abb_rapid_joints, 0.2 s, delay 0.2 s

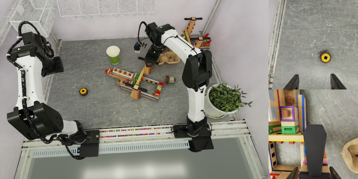R joints 24 119 110 -73 -11 -39, 386 -98 140, 5 23 -97, 90 -43 -6, 45. L joints 17 78 82 -70 3 4, 296 380 242, 39 8 -92, 20 -98 0, 45. Camera -163 7 844, 47 -1 -88, -6 -100 -2
T_ROB_R: MoveAbsJ [23.9,119.3,110.4,-72.7,-10.6,-39.0], vmax, fine, tool0;
T_ROB_R: g_MoveTo 44.7;
T_ROB_L: MoveAbsJ [16.8,78.0,82.2,-70.0,2.8,4.0], vmax, fine, tool0;
T_ROB_L: g_MoveTo 44.7;

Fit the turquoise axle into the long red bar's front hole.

T_ROB_R: MoveAbsJ [24.0,118.2,110.2,-71.6,-10.5,-38.9], vmax, fine, tool0;
T_ROB_R: g_MoveTo 45.1;
T_ROB_L: g_MoveTo 45.1;
